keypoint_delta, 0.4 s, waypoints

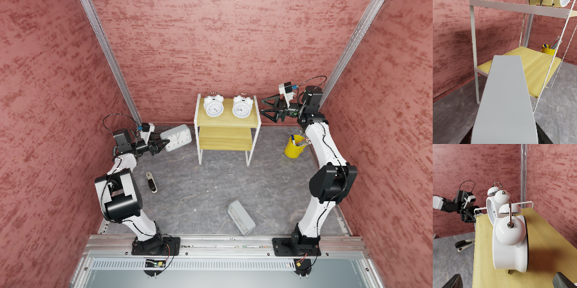R 215 472 602, -98 5 21, 21 5 98, 76. L -233 641 556, 84 10 54, 55 -10 -83, 42. Camera 881, 2 77 64, 100 -2 0

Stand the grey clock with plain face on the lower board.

R500491497498504497502497506 L503481544482503524530494456
